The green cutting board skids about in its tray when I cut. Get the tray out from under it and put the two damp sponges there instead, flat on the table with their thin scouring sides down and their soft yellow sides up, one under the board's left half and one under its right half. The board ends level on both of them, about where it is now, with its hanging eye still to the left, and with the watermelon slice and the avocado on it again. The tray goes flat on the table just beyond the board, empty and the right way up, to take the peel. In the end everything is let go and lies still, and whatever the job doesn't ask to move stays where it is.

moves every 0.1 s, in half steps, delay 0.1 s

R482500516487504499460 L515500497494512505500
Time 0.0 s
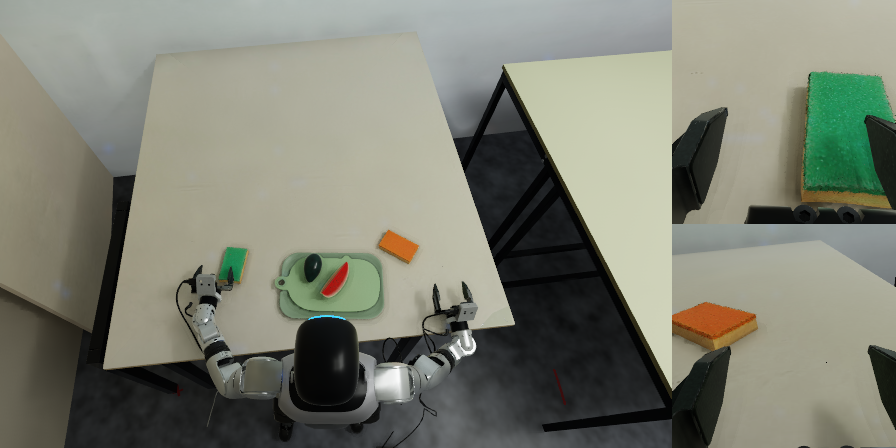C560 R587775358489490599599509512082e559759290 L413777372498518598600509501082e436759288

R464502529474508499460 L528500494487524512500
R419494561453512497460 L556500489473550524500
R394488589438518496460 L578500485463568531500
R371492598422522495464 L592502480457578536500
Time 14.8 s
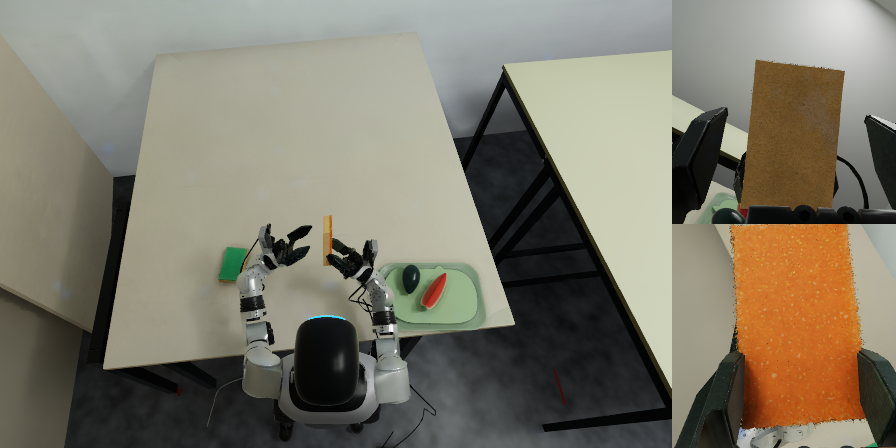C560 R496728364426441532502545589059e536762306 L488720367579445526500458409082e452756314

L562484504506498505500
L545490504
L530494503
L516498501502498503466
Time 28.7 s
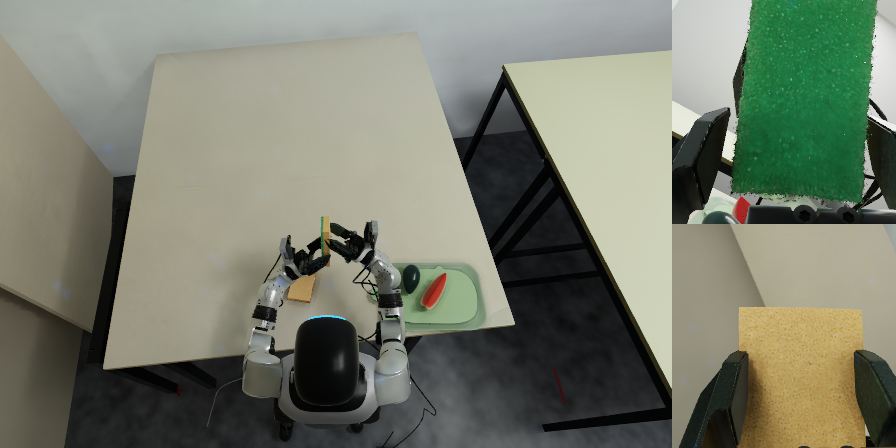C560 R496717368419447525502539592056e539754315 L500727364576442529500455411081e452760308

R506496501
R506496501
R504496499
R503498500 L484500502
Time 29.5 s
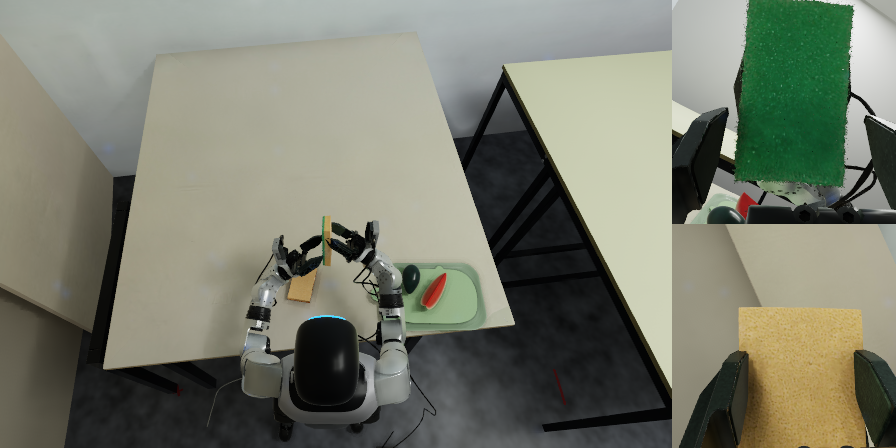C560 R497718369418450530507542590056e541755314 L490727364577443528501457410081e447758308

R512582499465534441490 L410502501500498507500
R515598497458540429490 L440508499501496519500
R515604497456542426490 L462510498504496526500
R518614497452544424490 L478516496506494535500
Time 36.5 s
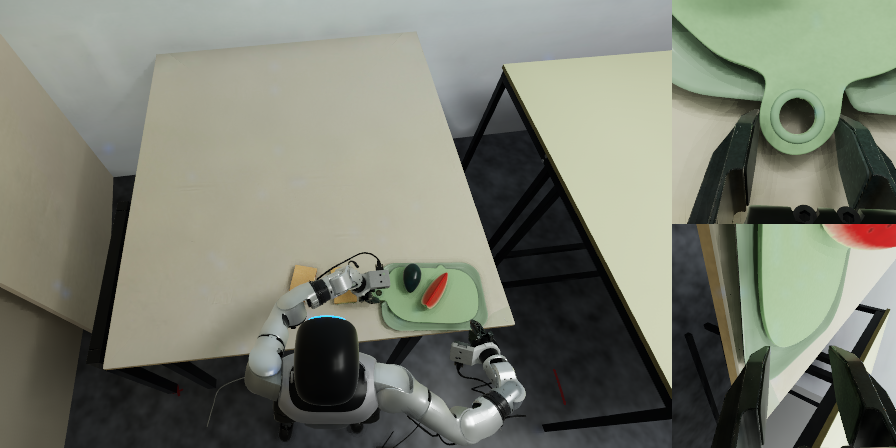C560 R598773326492555583495417555035e573737262 L535786352557582506507502400043e475739327

R500500503 L499504496
L497504500
R499506506 L497502500
R500510510
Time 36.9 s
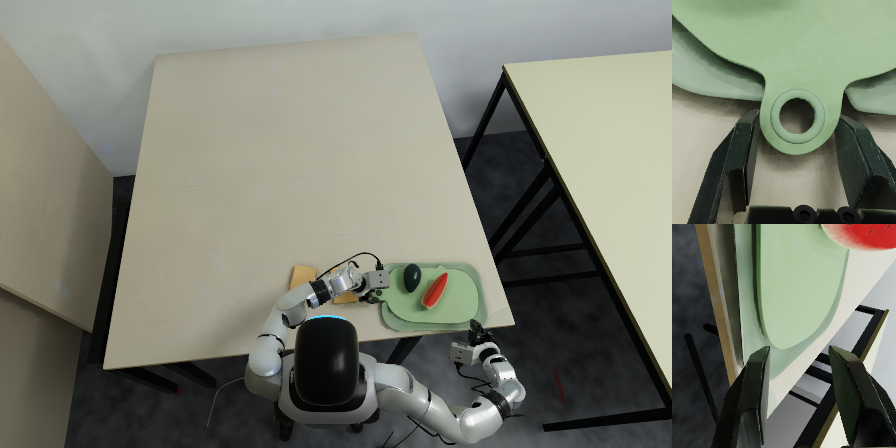C560 R598773326492555583495416555035e573737263 L535787352557582505507502400043e475739327

R499512513 L497498500494500502490
R499516513 L497494500491500501490
R499516513 L497490500487500499490
R499516513 L500486497484500499490
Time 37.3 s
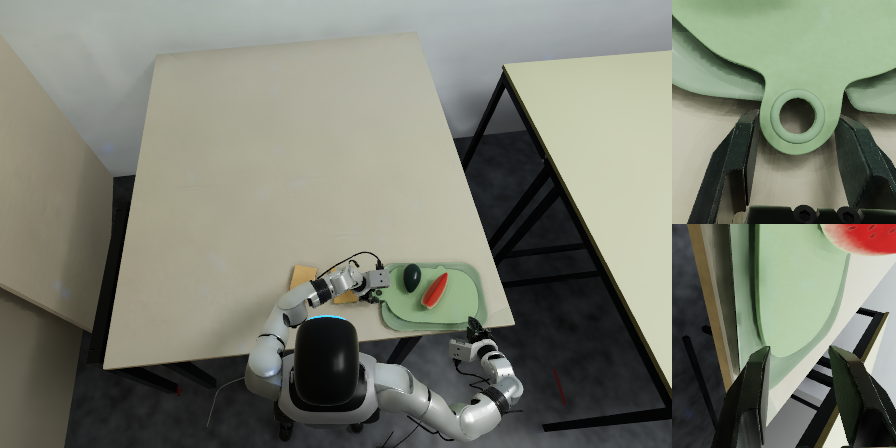C560 R597775329491555583495416555035e573739264 L535786352556583502506498400043e476738327

R500514507 L500484500486498498490
R499512506 L500486503489498498490
R500508503 L502488503490498497490
R500506500 L502488506493498497490
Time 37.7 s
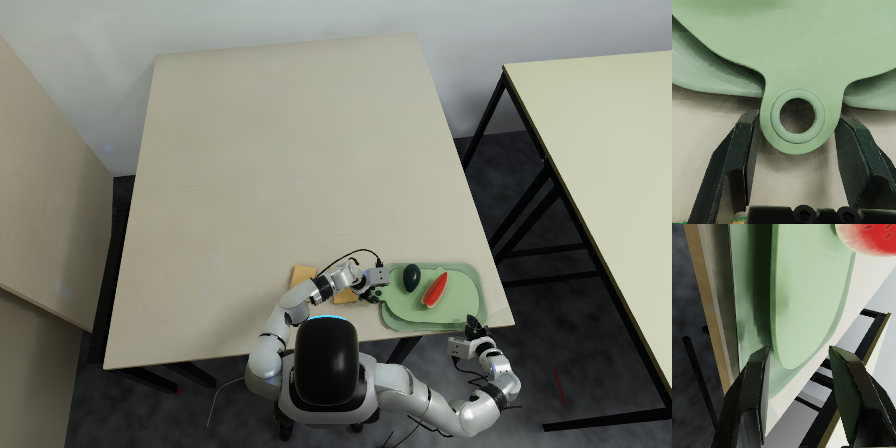C560 R597777330492555583495417555035e573739266 L534785351555583496506491401043e477736327

L504490505
L502490503
L501492504
L501492504
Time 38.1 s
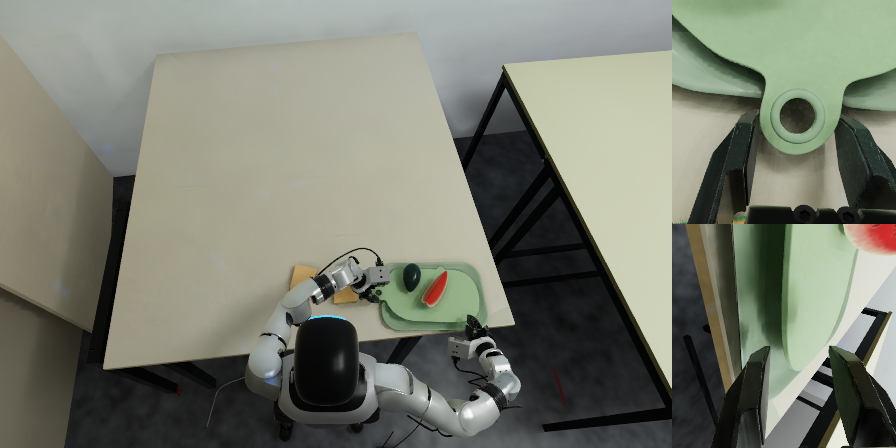C560 R597777330492555583495417555035e573739266 L535785351555583495507489401043e478736327

L502492506
L502494506
L502494503
L504494502
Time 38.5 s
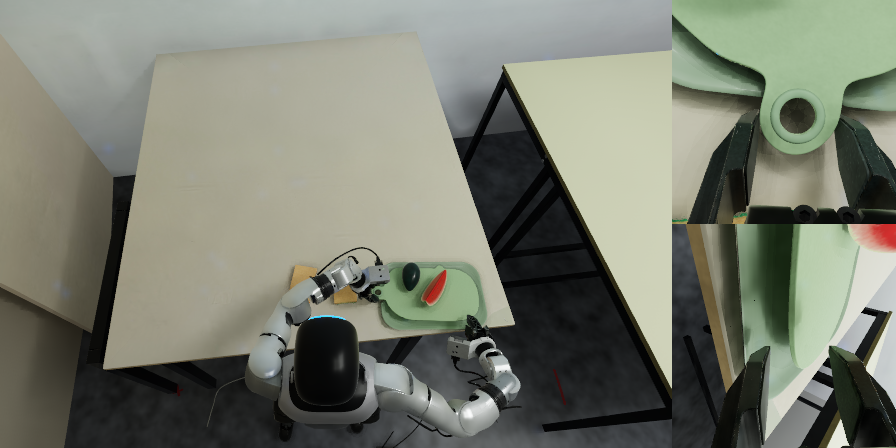C560 R597777330492555583495417555035e573740266 L534785352556583495507489401043e478735327

L504496499
L506496498
L506496498
L504496499
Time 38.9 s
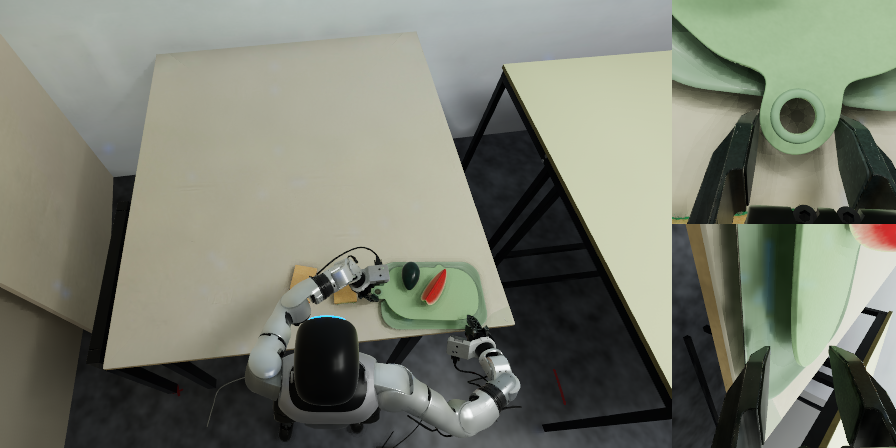C560 R597777330492555583495417555035e573740266 L534784352556583495508489401043e478735327

L503498498
hold
hold
hold
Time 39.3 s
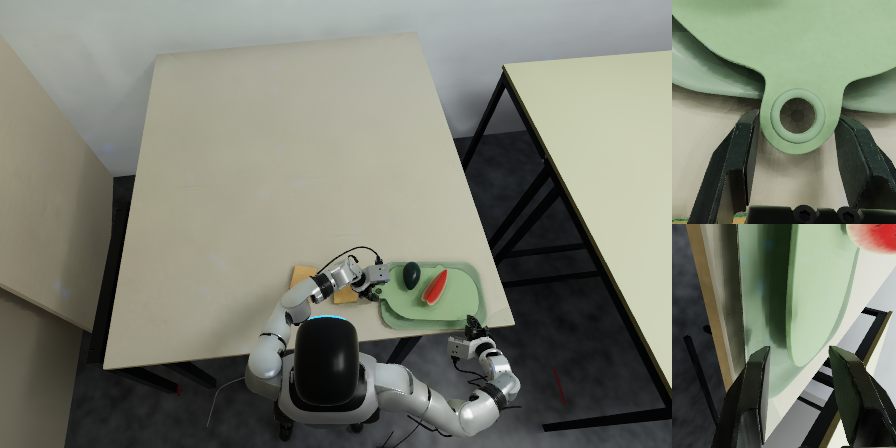C560 R597777330492555583495417555035e573740266 L535784352556583495507490401043e478735328

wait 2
R498500504
R496502505
R494508512
R493510517
R492514523
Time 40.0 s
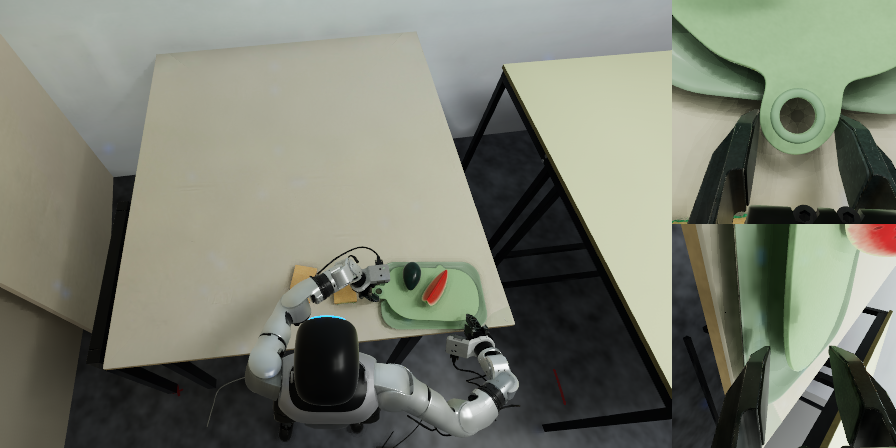C560 R597778332492555583496416554035e573741267 L535784352556583495507490401043e478735328

R495516524
R498518524
R498518524
R499514516
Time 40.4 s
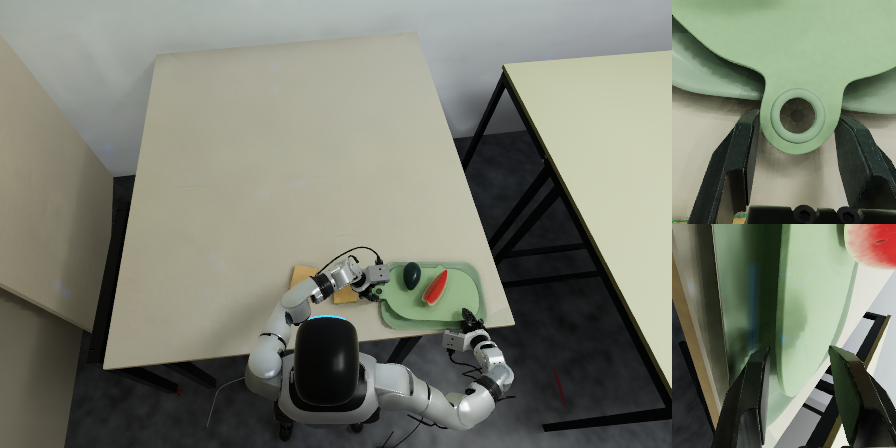C560 R596780337492555583495416554035e573742270 L535784352556583495507490401043e478735327

R499510508
R500504503
hold
R498496501503498500500
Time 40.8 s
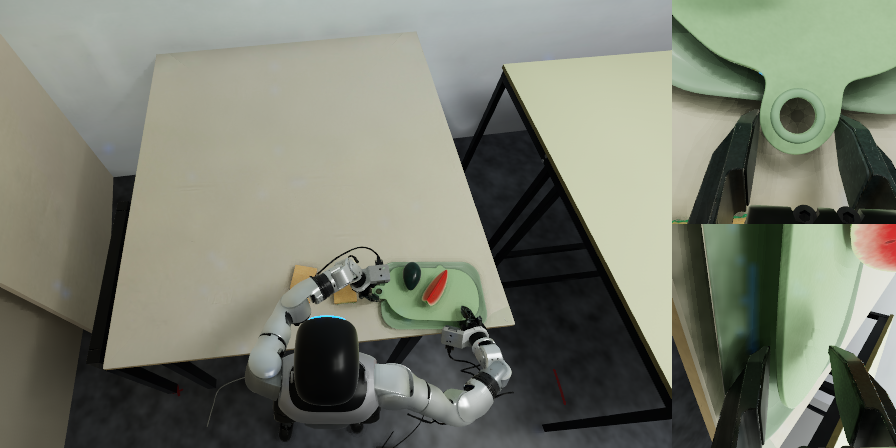C560 R596781338492555583495416555035e573743272 L535784352556583495507490401043e478735327

R498494501506498501500 L500500500503500500490
R498488501508498501500 L500498500504500499490
R500484503511500502500 L500496503507500500490
R500482503513500501500 L499494506510500500490
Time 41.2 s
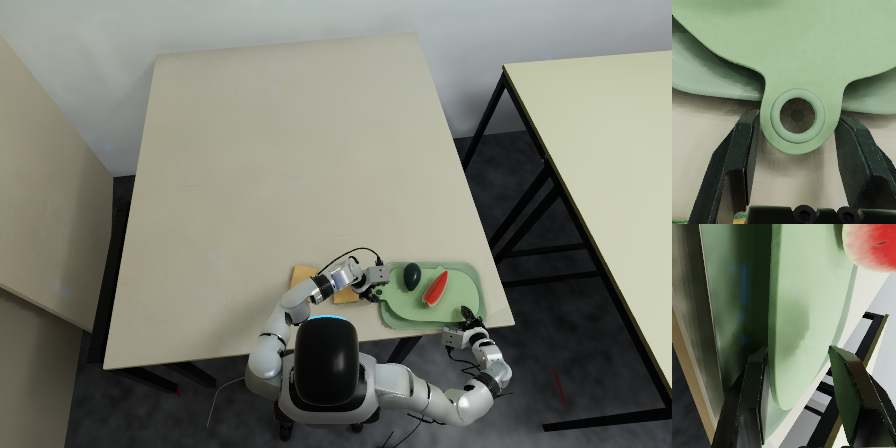C560 R596781338491553585496415553035e573743272 L535784351556583496507490401043e477736328

R501480504516500501500 L501492504513500501490
R499480506513498501500 L498492504513500501490
R497480507512498499500 L498494504513500501490
R500484507509498499500 L498496504510498500490
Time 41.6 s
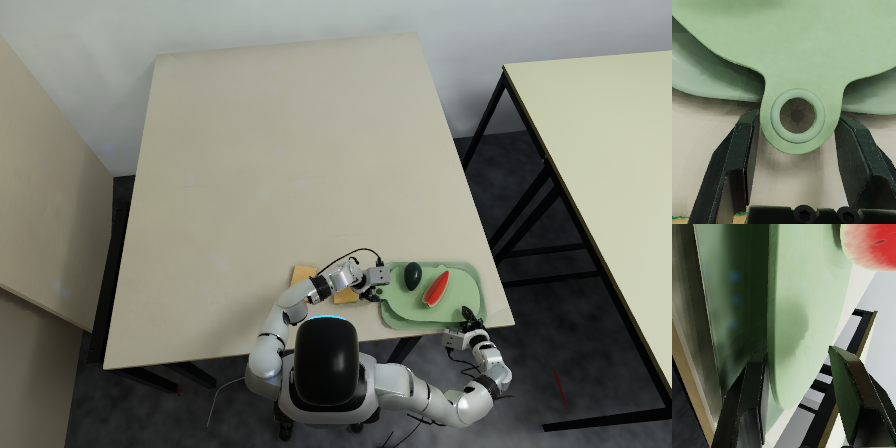C560 R596780338491548587497412548035e573743271 L535783352557582501506497400043e475736328

R500484507507500500500 L500498503507498500490
R500486507 L498498504
R500486507 L498500504
R499484508507498500500 L499500506
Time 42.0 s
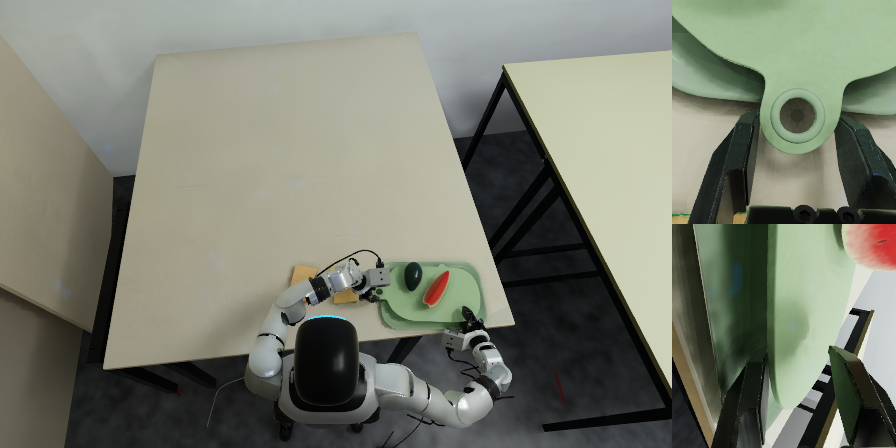C560 R596779338492547588497412547035e573743271 L535782352557582503506499400043e474737328

R497486507 L498500504
R499490506 L498500504
R498494504
hold
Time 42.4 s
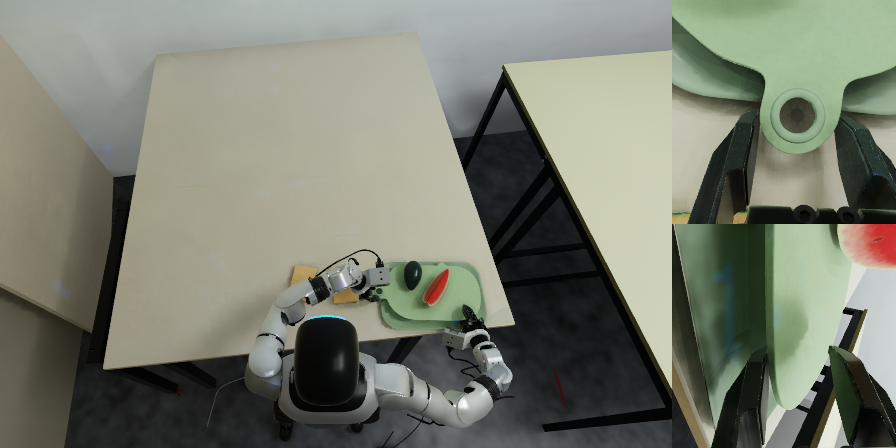C560 R596778339491545589496410544035e573743271 L535782352557582504507500400042e474737328

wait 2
R497500500
R497498500 L497498500
R488496501 L490494500
R481492501 L482490503
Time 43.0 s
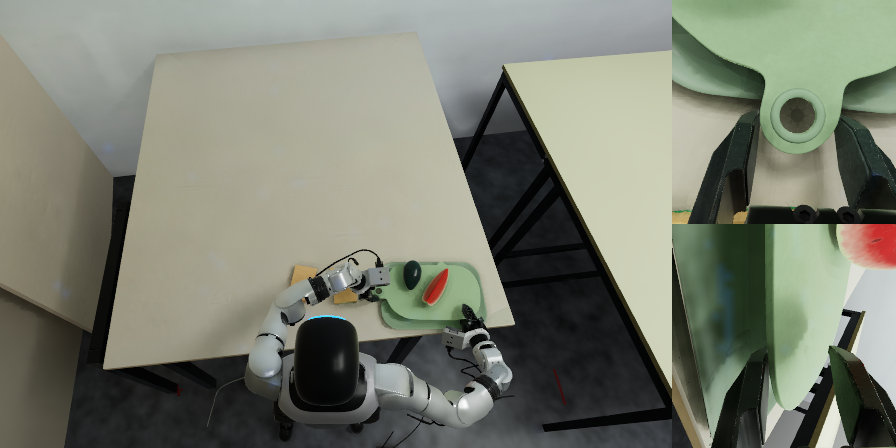C560 R595777339491545589496411545035e572743270 L534782352557582504507500400042e473737328

R468486503500498500500 L469486505
R459484505500496500500 L459484505
R444484508500494500500 L445484503
R434488508500494500500 L440484502
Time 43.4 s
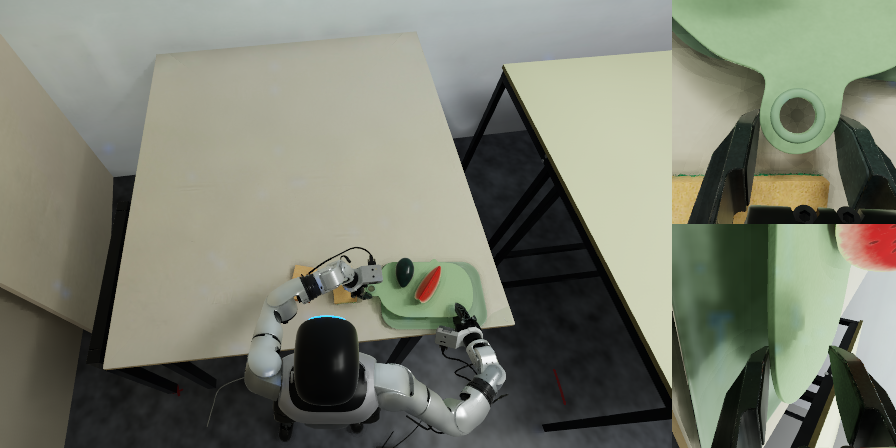C560 R589776339488545588494411545035e571745266 L528781354556583505508500400042e467737329

R421490510501494502500 L426486504
R411492510500492500500 L419490504
R402496511500492500500 L410492506
R397500511500490500500 L407494505
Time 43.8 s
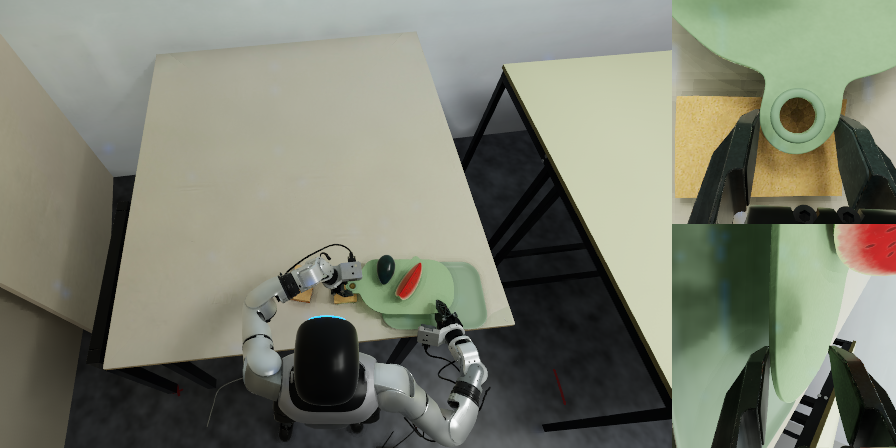C560 R574774341482545588492411544035e566748261 L513779355556583505509500400042e454736328

R394502510499490498500e460540492 L406496506
R393506509498488497500e456542497 L406496506
R393506509498488497500 L407496508
R391506507498488497500 L407494508502506499490
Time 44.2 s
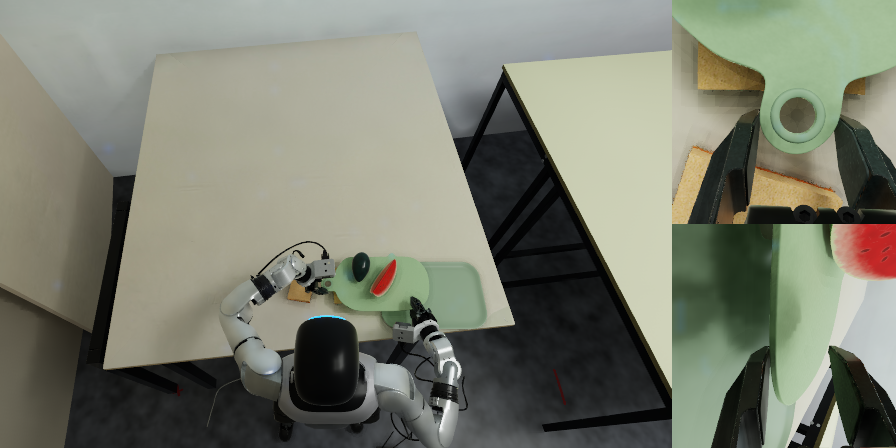C560 R553773343475544587490410543035e559755260 L492779357556583505510499400042e440733323

R389506506498488497500 L405494509502506499490
R387504508499488498500 L404496510500506497490
R391504507499488498500 L408496510500506497490
R393504506499488498500 L411496510500506497490
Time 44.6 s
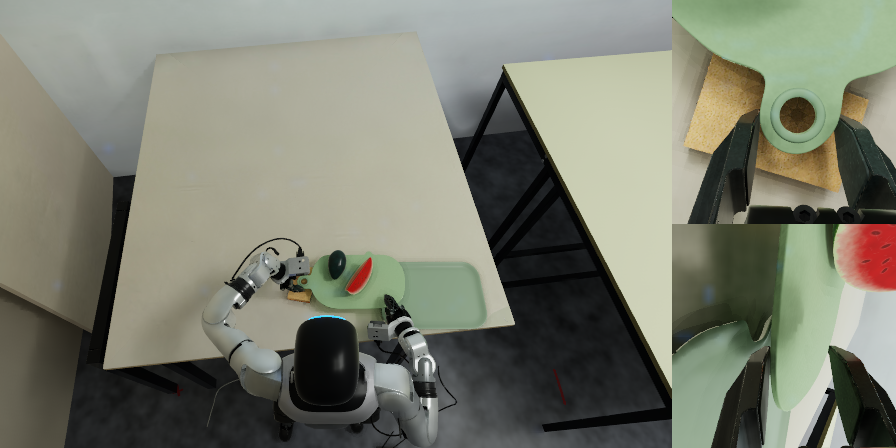C560 R536774345470544585487410542035e552761263 L475780359556583504509499400042e432731318

R402504504499488498500 L420494509
R411502503499488498500 L425494509
R425504502499490498500 L439496507
R435506502500492500500 L447500506
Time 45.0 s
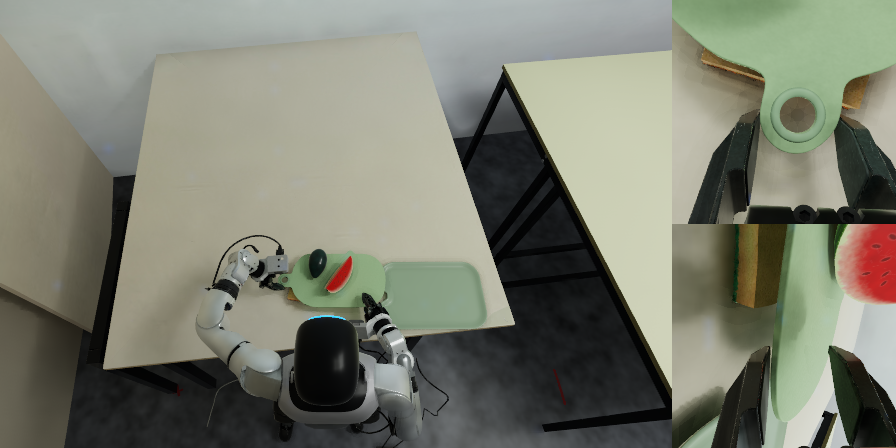C560 R522774346465545582484411542035e545765266 L462780360556583503507499400042e430731316

R451512501 L462508505
R463520500 L471514504
R474526499 L485520503
R482530498 L488522501
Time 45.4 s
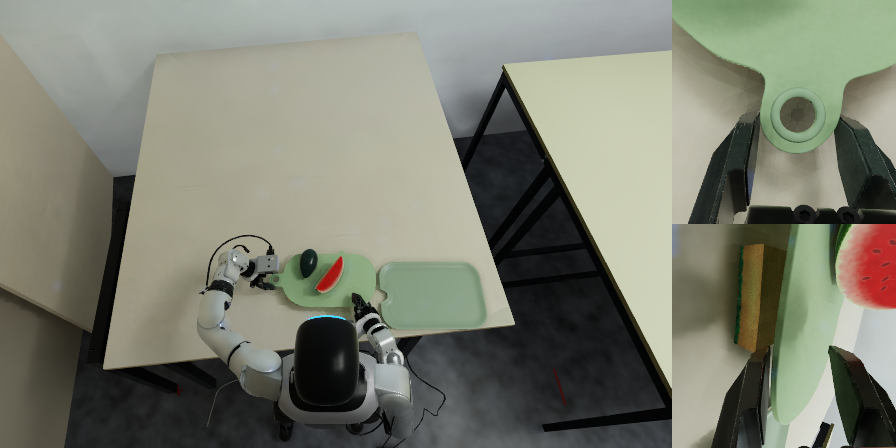C560 R516777347464545582482411541035e542766266 L457783361556583503506499400042e431732316

R484530499 L494522499
R486530498 L496522501
R485526496 L496518501
R486522495 L496514501
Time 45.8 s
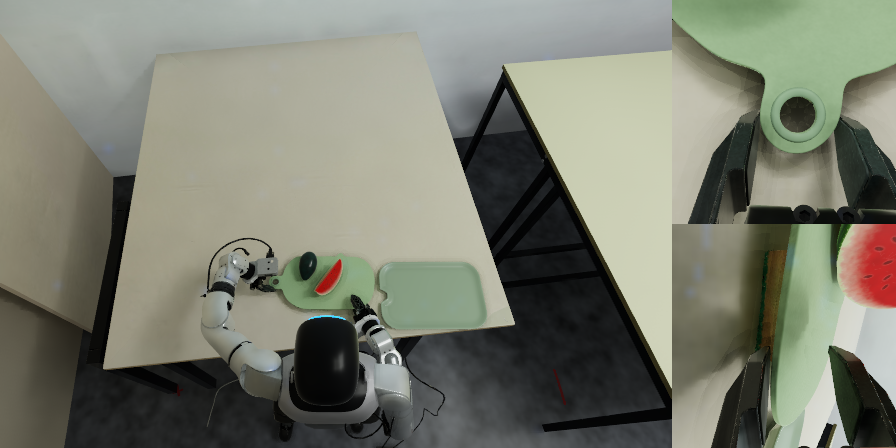C560 R517782347465544582483410541035e542766266 L457787361557582502505499400042e432735317

R486514495 L493508500
R486510495 L493504500
R486506495 L493502500
R486504495 L494502499
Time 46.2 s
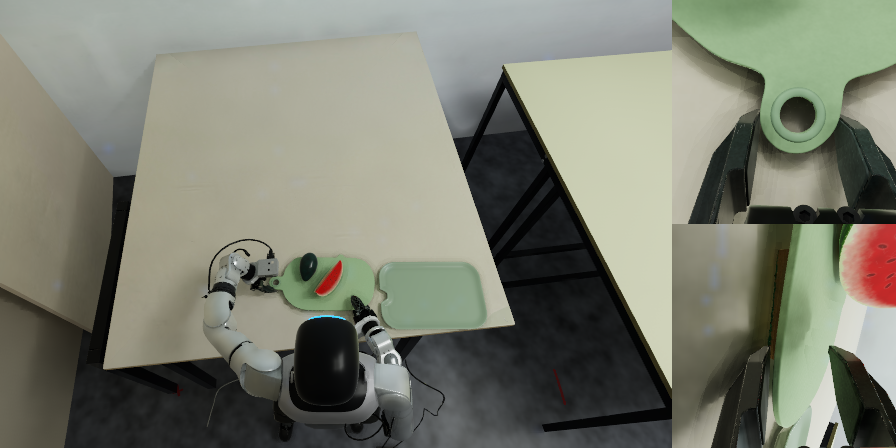C560 R517783347465544583483410541035e542766265 L457787361557582503505500400042e433735317

R487504492 L494502499500498500525
R487504489 L494500499500498500525
R496502478 L493498500500498500521
R505500469 L493494500
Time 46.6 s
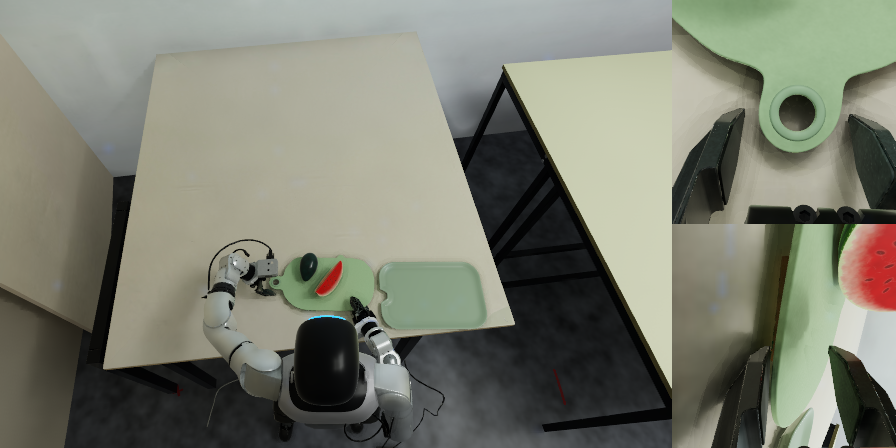C560 R516783346465544582483410541034e542765263 L457788361557582503505500400065e433735317

R522488462 L483478500
R532482459 L473460500
R563464467500502507500 L460440492
R582446477501506514500 L454430484
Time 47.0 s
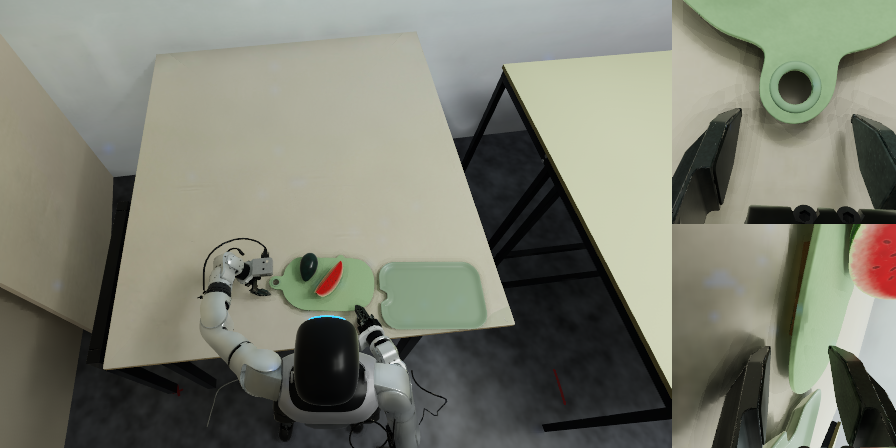C560 R522782338464546581481411543034e547760257 L451783360556583503506499400065e430732315

R619446483499520536486 L448430473502500499517
R640452485495534555486 L451434466502502496517
R663464486493548572492 L467452475502502496509
R673464486493556579500 L483470483
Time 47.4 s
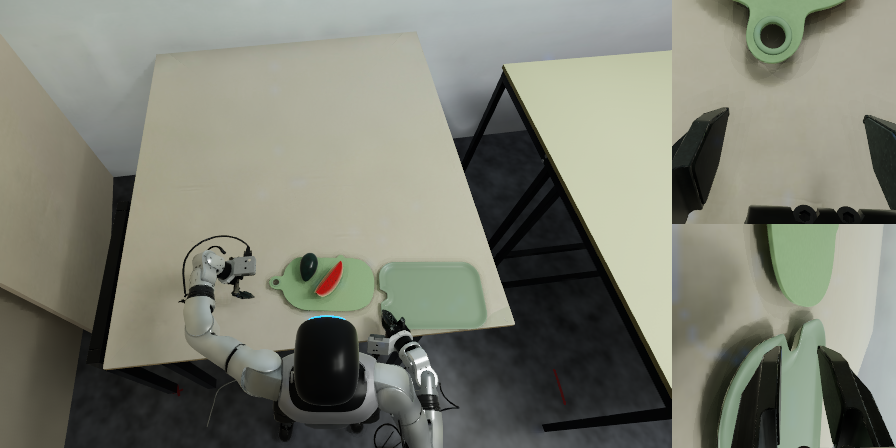C560 R544776335466541585511412547021e556752253 L441772355555583503506499400081e425727311

R679466484491558583500 L498484494e495482496
R683468484491560583500 L499492498e496484498
R679472482491560583500e529484516
R672476479491560583500e525490521 L500504497
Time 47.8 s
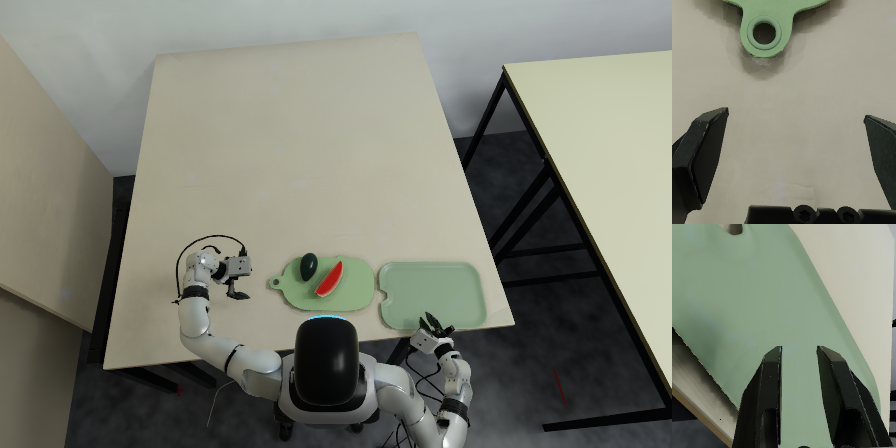C560 R572773332478535591564435541020e562747253 L441770354556583502505499400081e424724310

R641488480489562587500
R612498481484562591500
R580512481480564596500
R567516484481562597500
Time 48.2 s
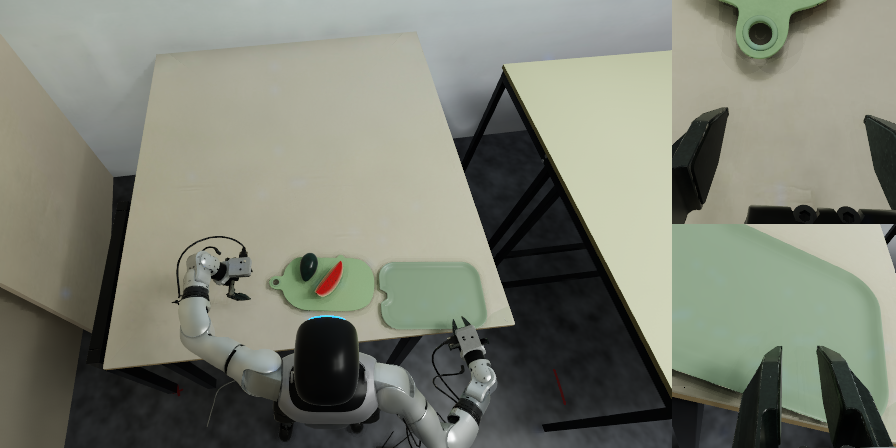C560 R592773329493536593597482514020e565745255 L442770354557582502505499400081e424724310

R555520485481562597500
R554518486483562599500
R551518485481560600500
R552520483481562600500 Le501488502
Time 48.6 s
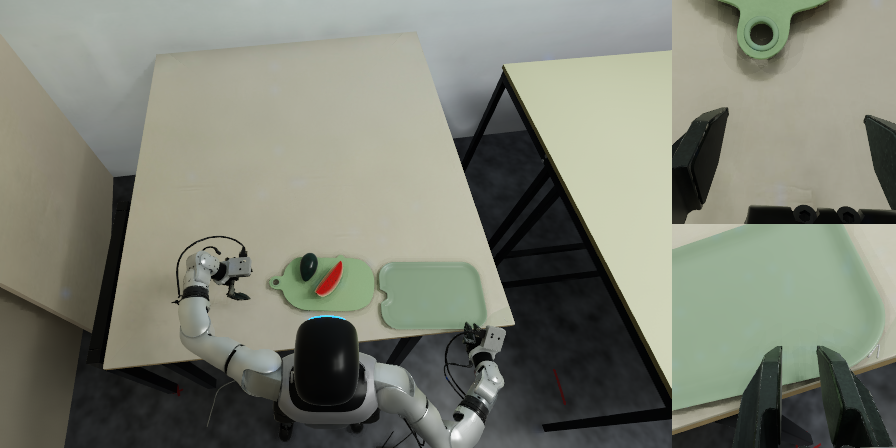C560 R599777327503545589593531482020e567743257 L442770354557582502505500400081e424724310

R549518482482558594500 Le501486502
R544516483486556589500 L498504497
R534510485490540564500 L499508496
R521504488494528544500
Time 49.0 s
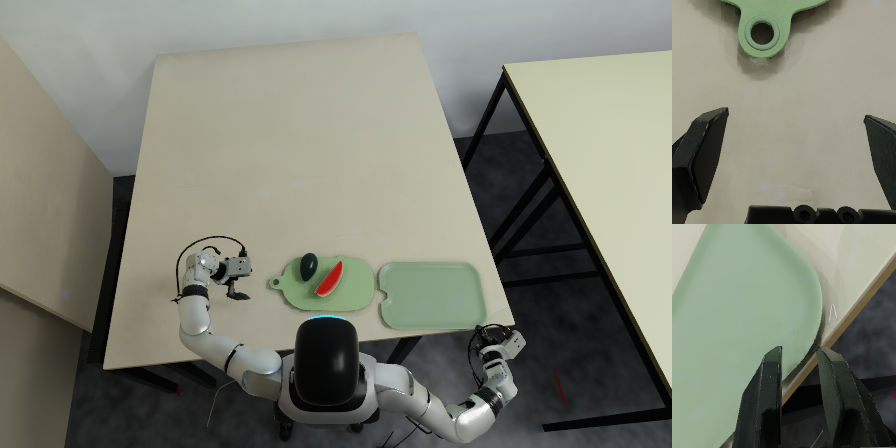C560 R606781325504558581549570448020e571742264 L441770354557582503505499400081e424723310

R513498491497514520500
R508494497501508509500
R508488501
R507488503
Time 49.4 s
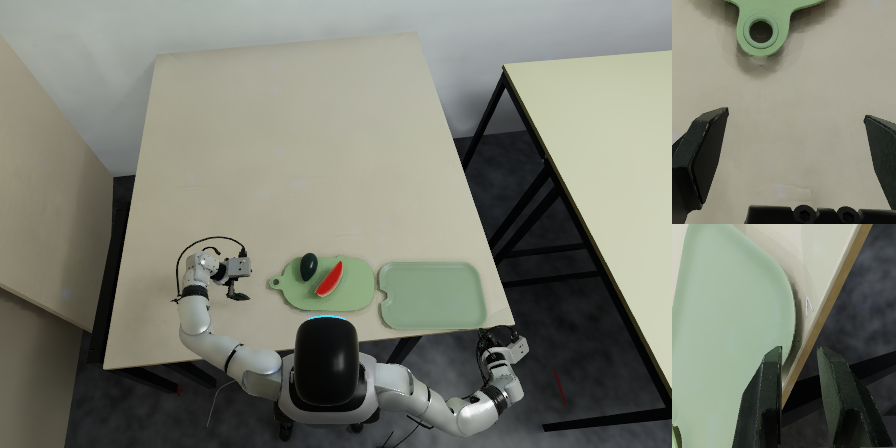C560 R607782324503561579540572444020e572741266 L441770354557582502505499400081e424723310

R507488503
R507488503
R506490501
R503494500
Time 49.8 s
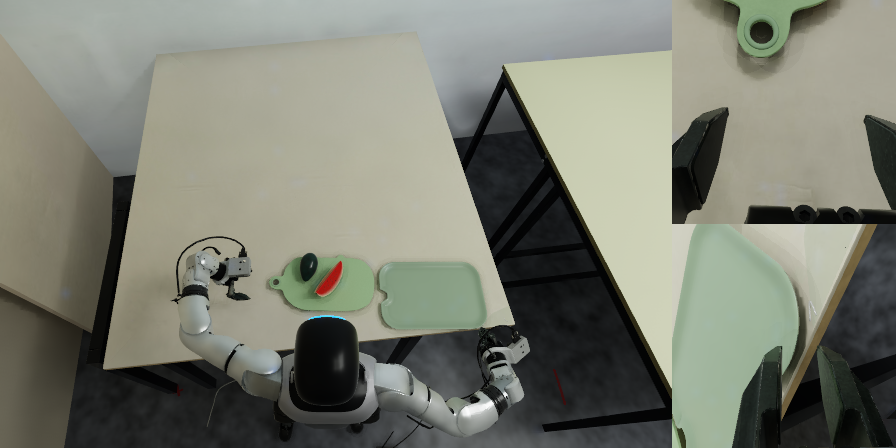C560 R607782324504559580539573444020e573741266 L441770354557582503505499400081e424722310

R503496500
hold
hold
hold
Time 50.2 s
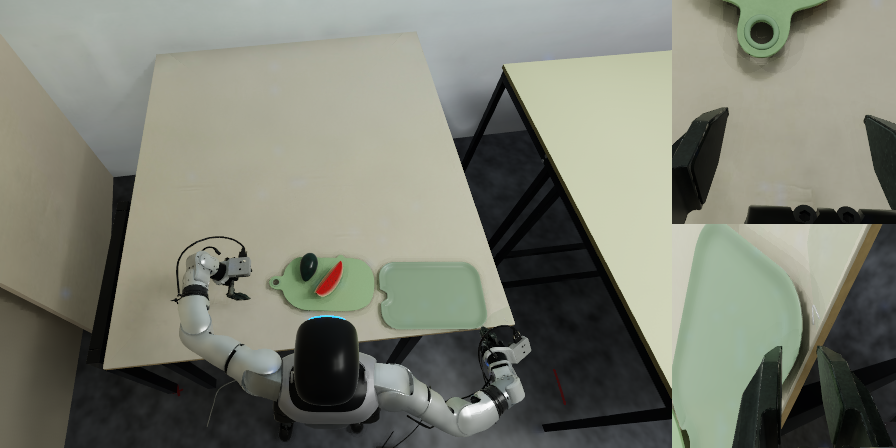C560 R608781324504559581539574445020e573741266 L441770354557582503505500400081e424722310

hold
R502504506
R505508511
R510516520
R515522524
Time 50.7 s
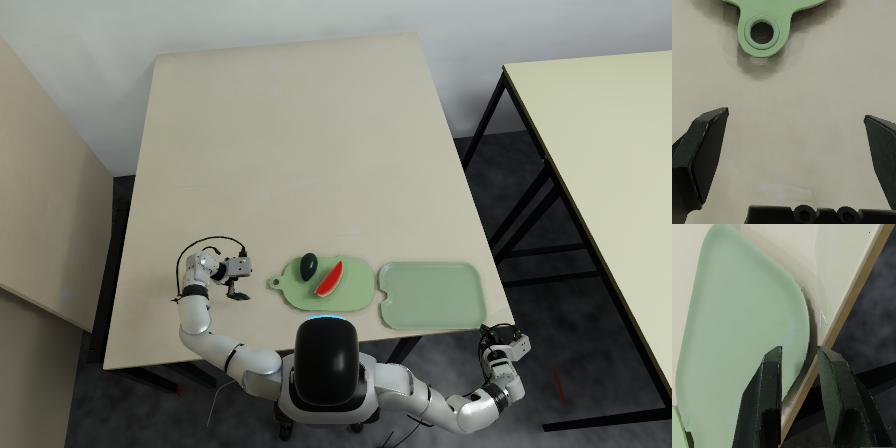C560 R608781327503557582539575446020e573741269 L441770354557582503505500400081e424722310

R512526523
R509528516494502499500
R505524506494502499500
R502516503
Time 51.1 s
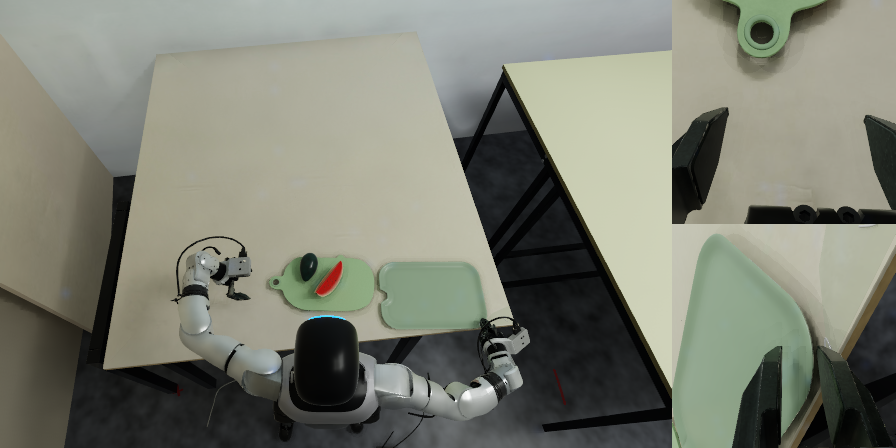C560 R610784331504557582538575446020e574741275 L441770354557582503505500400081e424722310

R500512500
R499508498
R499506498
R497504500
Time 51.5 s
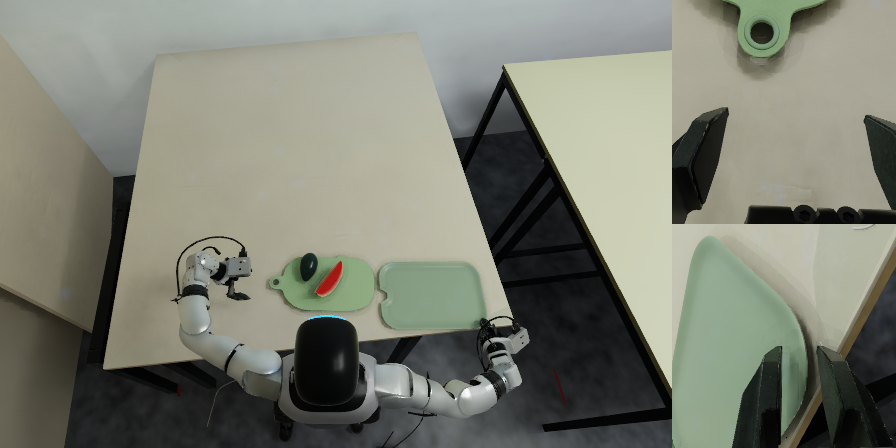C560 R610784331505558581538574445020e574741276 L441770354557582503505500400081e424722310

R499506498497500500480
R499504498497500500480
R500502503499500498493
R499502506497502500494
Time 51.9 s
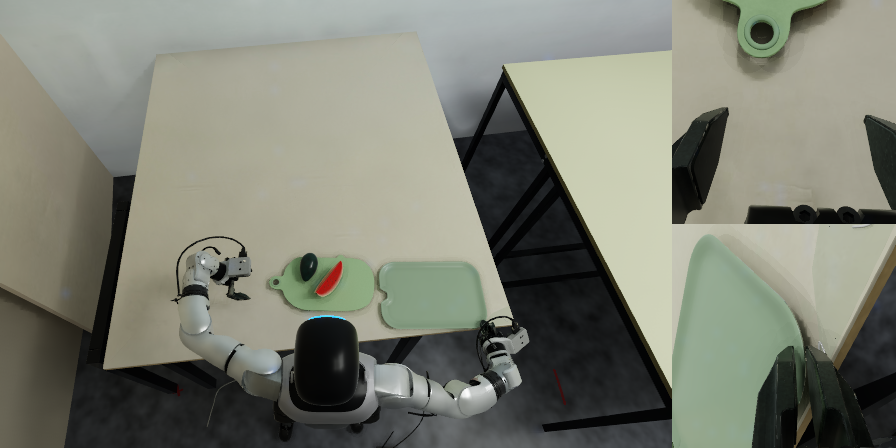C560 R610785331505558581539574445007e574742276 L441770354557582503505500400081e424722310

R501502519498506501494
R502498530500510500494
R501498549501518502494
R500496562500524500494
